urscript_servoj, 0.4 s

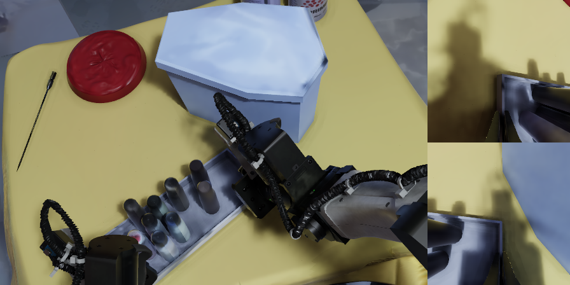R joints 34 100 39 13 2 1, 336 -12 20, 58 34 -74, 52 -85 2, 3. L joints -19 55 13 -13 -17 -53, 229 205 27, 61 11 -79, 53 -79 30, 6. Camera -7 0 860, 43 3 -90, -19 -97 -13
servoj([0.5913, 1.7411, 0.6821, 0.2285, 0.0410, 0.0166]) # right
rq_move(246) # right
servoj([-0.3277, 0.9629, 0.2343, -0.2353, -0.2998, -0.9178]) # left
rq_move(239) # left

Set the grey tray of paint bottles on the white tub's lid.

servoj([0.5994, 1.6728, 0.7072, 0.2006, 0.0534, 0.0263]) # right
rq_move(255) # right
servoj([-0.3243, 0.9013, 0.2927, -0.2768, -0.2900, -0.9080]) # left
rq_move(255) # left
